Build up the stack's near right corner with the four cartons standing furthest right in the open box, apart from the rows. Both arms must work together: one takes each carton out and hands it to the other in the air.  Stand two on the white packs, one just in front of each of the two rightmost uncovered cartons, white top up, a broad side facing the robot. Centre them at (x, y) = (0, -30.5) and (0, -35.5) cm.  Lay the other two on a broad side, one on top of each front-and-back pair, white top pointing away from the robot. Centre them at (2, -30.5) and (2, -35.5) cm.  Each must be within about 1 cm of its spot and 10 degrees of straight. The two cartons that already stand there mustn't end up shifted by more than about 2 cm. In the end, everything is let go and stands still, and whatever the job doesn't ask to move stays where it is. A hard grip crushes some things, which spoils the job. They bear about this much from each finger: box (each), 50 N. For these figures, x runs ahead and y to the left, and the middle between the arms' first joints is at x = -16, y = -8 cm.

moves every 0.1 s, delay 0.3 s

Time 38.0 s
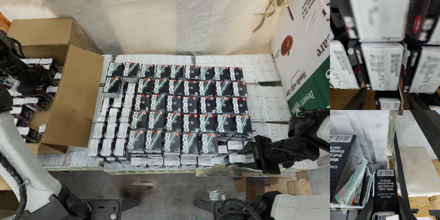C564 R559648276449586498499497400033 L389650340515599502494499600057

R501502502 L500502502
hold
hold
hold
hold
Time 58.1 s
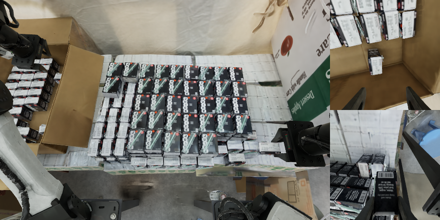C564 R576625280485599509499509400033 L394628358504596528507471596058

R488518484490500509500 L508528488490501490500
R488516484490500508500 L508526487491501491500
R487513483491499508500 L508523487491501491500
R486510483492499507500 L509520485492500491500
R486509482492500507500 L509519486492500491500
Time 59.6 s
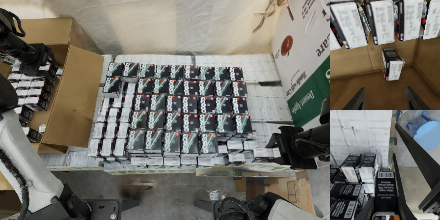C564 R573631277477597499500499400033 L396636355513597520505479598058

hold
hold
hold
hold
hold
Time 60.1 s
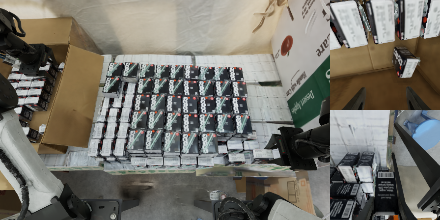C564 R573632276476597498500498400033 L396636355513597520505479598058

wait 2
R501504501 L501501508502502501500
R502508501500500502500 L501504516504504502500
R503517501500500505500 L501508529508507503500
R505525504501500506500 L501514539511509504500
R506529507503499506500 L504517534509508503500
R506529510505499505500 L506515526507507501500
R507524512506499503500 L504512519505504501500
R506521512506499501500 L501511518504503501500
R505515512506499499500 L501517518503502500500
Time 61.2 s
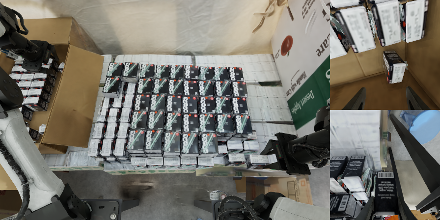C564 R573640274465594494498493400033 L396639362512596525513473595058

R505511510505499498500 L502523517
R504508508504499498500 L504525514500501499500
R504507507504500498500 L505523513
R503506506503500499500 L505518513
R503505506 L505515511
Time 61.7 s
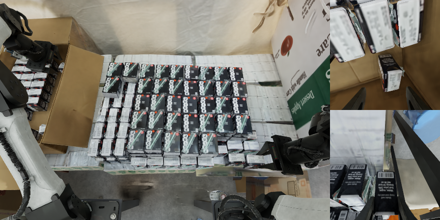C564 R573646275464593496499496400033 L395643365512596526514473595058

R503505506 L504515511501501500500
R503504505 L504517511
R503504505 L505518510
R502503505 L505515509
R502503504 L505511509
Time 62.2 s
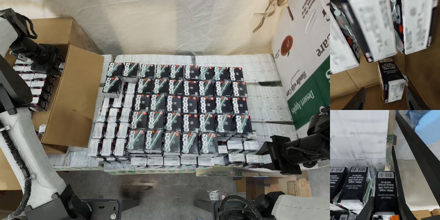C564 R573647276464593497499496400033 L395647366512596525514473595058

R502503504 L504510509
R502503504 L503509509
R502502504 L503509508
R501501503 L503509508
R501500502 L503508507
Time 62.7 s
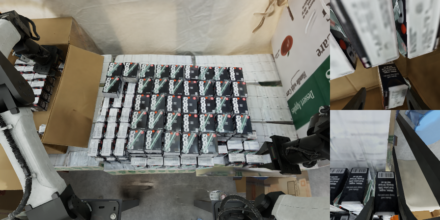C564 R574648276464593498499497400033 L396648366513596525515474595058

L502505505
L501501504
L499498502
L499498501
hold
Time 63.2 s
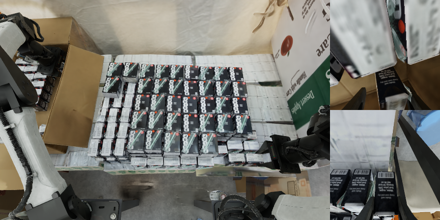C564 R574648277465594499499498400033 L397651368513596525516473595058

hold
hold
hold
R500503500
R500506501
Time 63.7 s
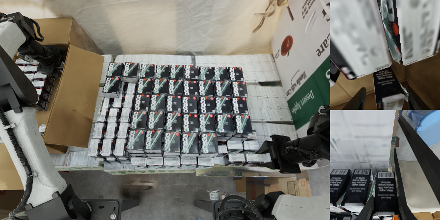C564 R574648277465594499499498400033 L397651369512596526516472595058

R500506501
R500504501 L500499499499500499495
L500499499499500499495
L500499499499500499491
L500502498499500499491
L500503497498500499491
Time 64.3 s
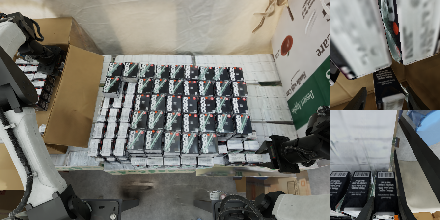C564 R574649277464593498499498400033 L397650369512596527515471595053

L501503496498500499491
L501503497498500499491
L501502498499500500491
L500502499499500500491
L500502499499500500495
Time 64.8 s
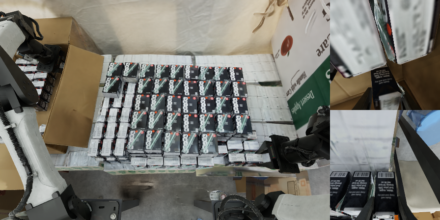C564 R574649277464593498499498400033 L397650369513596527515472595038

L500502498499500500495
R500501500500500500514 L500502499500500500495
R500501500500500500507 L500502499500500500505
L500502499
L501502499
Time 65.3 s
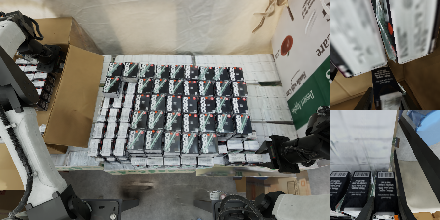C564 R574649277464593499499498400037 L397650369513596526515472595038

L501502499
L501502498
L501502497
L500502496
L500502495
L501501493
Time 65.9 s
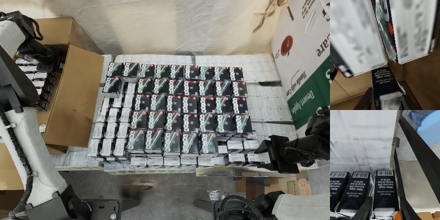C564 R574649277464593499499498400040 L397650369513596527515472595038

L500501491
L500500491
L500500491
L500501491
L500500491
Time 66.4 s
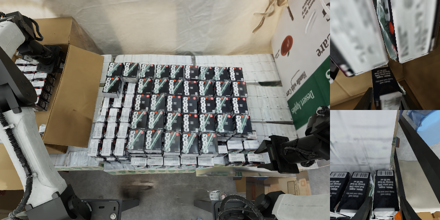C564 R574649277464593499499498400040 L397650369513595528515470594038

L500501491497500499500
L500501491497500499500
L500500491497500499500
L500500491497500499500
L500500491497500499500
L500500491497500500500
R500493500500500498500 L500499491497500499500
R500486499500500497500 L499499490497500499500
R500471499500500494500 L499496490497500499500
R500457500500500491500 L499495489497500499500
R500458499500500491500 L498494489497500500500
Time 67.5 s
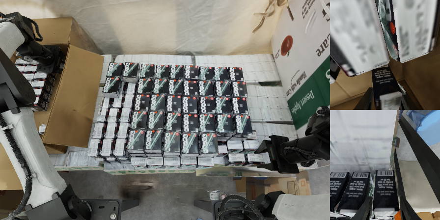C564 R574649277464593498499498400040 L397650369513595529515470594038

R496458494499501492500 L498489488497500500500
R491459489497502492500 L497484486497500500500
R489454488497502491500 L496479485497500500500
R488449491501500489500 L494467481497500499500
R487447492503500488500 L492455478
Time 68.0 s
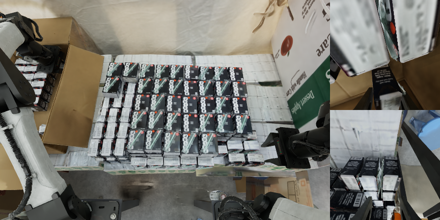C564 R573635279473596502501503400040 L397650369513595529515470594038

R489462497504494488540 L490442477
R494476502504490488540 L488428482503501503505
R500491501501492491524 L489430493507502504500
R504495507504490490500 L489423496510502506500
R506494514507485489500 L489422494511502506500
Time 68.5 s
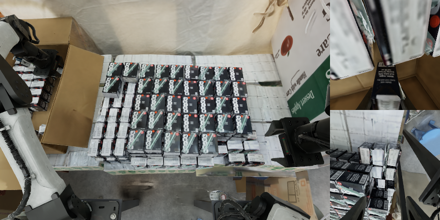C564 R568618280485599508510510401079 L396648360517597519512479597033

R504494522511480487500 L489420489511502506500
R505493529514477485500 L488419485510501506500
R505492533516477484500 L491422482509501505500
R504491534516477484500 L495428481508501504500
R503490535517477484500 L506436485507501501500
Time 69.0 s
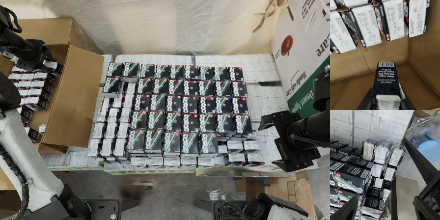C564 R566618282491599508528511405082 L394630357514596524514474596033

R502490536517476485500 L515439489507500499500
R500489536518476485500 L528445495507499496500
R498489536518477485500 L538448499507498494500
R496489535519477484500 L547452502507497492500
R495489535519477485500 L554456501506497490500
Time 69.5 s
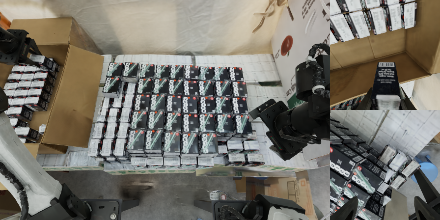C564 R564618291499598519556516419082 L396618351516596524512474596033

R498491527515484488500 L541463499505497492500
R497490526516484488500 L538466497503496491500
R494490527517483487500 L539467496503495490500
R495491523515486489500 L531468494503495493500
R493488525516485489500 L538466493503496492500
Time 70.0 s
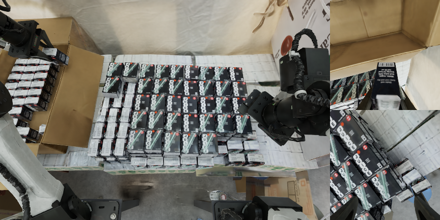C564 R561616299503595532577518439082 L412612353525594525507472596033

R491485527518484488500 L543464493503496491500
R492487524516487490500 L534465494503496492500
R490486524518486489500 L538466492502496491500
R489484526519485489500 L541467490501495490500
R491485523517487491500 L533469490502496492500
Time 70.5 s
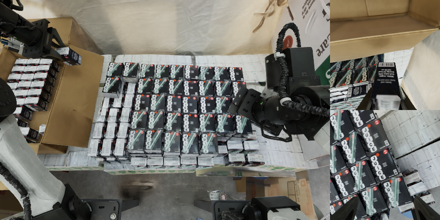C564 R555616305504591541590515458082 L424610351534592522499477597033

R488482524519486490500 L538467488502497491500
R484480525521485489500 L541467487501496490500
R486482521519488491500 L533469489501496492500
R485480523520487491500 L537469488501496491500
R484478524522486491500 L540469485499496489500
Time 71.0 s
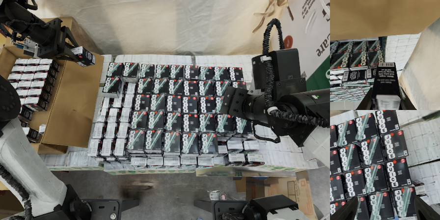C564 R550615309503586551597510478082 L436609348541589518493483598033

R486479521520489492500 L532471486500496491500
R482476521521488492500 L536469486500496490500
R479474521523486492500 L539470482498496490500
R483476518521489494500 L532471484500496491500
R481475517522488493500 L535471482499496490500
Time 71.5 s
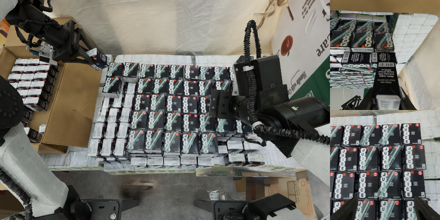C564 R543614313500580560600503496082 L448607344549586514488491599033

R477472518524487493500 L538472480498496489500
R481473516522490495500 L530473485500496491500
R478471515523489495500 L534473484499496491500
R476468514525488495500 L536473482497496490500
R479470512523491496500 L529474484499496491500
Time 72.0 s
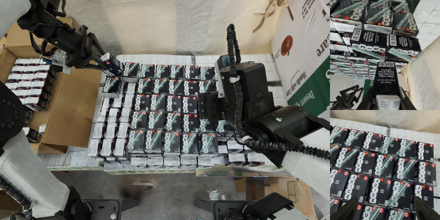C564 R534612315494572569598493516082 L460606337556582506484503599033

R477469510524490496500 L533474481498496490500
R474467509526489496500 L535474477496496489500
R468465505529486495500 L539474472494496489500
R465463502531485496500 L541475469492496488500
R465459499532486497500 L538476470492495488500
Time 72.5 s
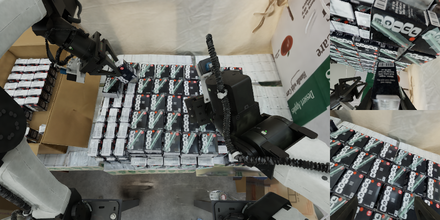C564 R525610315487562577593481531082 L470605330562579500481515597033

R466456497533487499500 L534476473492495489500
R466455493534487500500 L526476480495495490500
R468455489534488501500 L520476486498496491500
R470455484534489503500 L513477491501497493500
R474456483533491504500 L509477495503498494500
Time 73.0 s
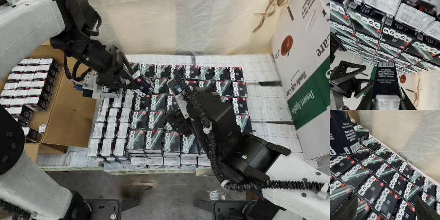C564 R510608311471546584579462548082 L483605319568573490480532593033

R483459488527495506500 L508478496504499495500
R485464493523497506500 L507478496504499495500
R486468497520499506500 L507478496504500495500
R486473496518499506500 L507478495504500495500
R491475497515500507500 L506480496504500496500
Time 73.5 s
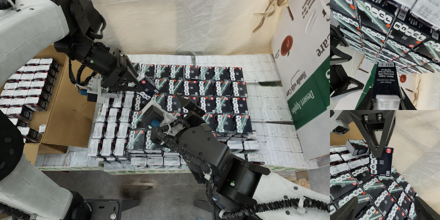C564 R499603304457525587567445549082 L485605318570571490478535591033

R495475502512502508500 L504486497503500497500
R497476505510503508500 L501494498
R497479507508503507500
R496478507507503507500
R495475508507503508500 L499502500
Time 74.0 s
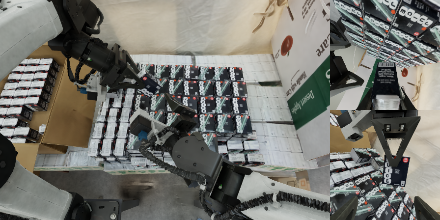C564 R494603303455519587563438546082 L486599317573568493479531593033

R493473510507503509500 L499502500
R494471509507503510500 L499502500
R497470507508503511500 L499502500
R498470505508503511500 L499502500
R499470505508503511500
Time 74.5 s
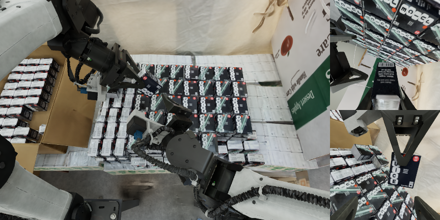C564 R492606304456521587561436547082 L487598317573568493479531593033

R499471505507503510500 L499502500
R500471506507503510500
R499473505507503510500
R499477503506502509500
R499482502504501507500
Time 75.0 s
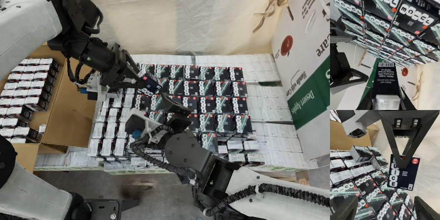C564 R492604305456519588562436545082 L487598317573568493479531593033

R500489501502500504500
R500493500
R500497499
R500497499
R500498499
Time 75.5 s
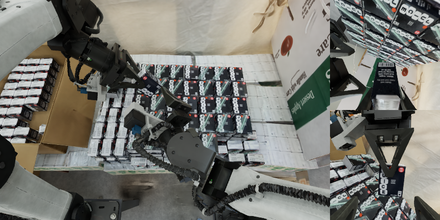C564 R492599306457512589567438541082 L487598317573568493479531593033

hold
hold
R499502499
R499503499
R499503499
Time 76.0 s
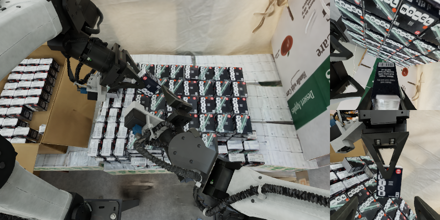C564 R492598306457511590568439540082 L487598317573568493479532593033

R499503499
R500503500
R500503500
R500502500
R500503500
R500502500
R500502500
R500502500
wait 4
R499502506501501502500
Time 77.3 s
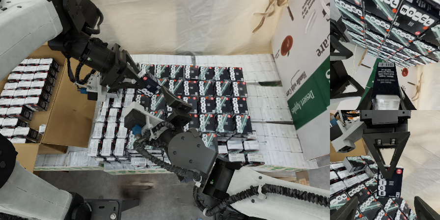C564 R492598306456512589567438541082 L487599317573568493479532592033

R498503513501502503500
R496504519501503504500
R494502520501503504500
R492496518502502506500
R493494515503502506500
R494495512502502506500
R496497509502501505500
R496497509502501505500
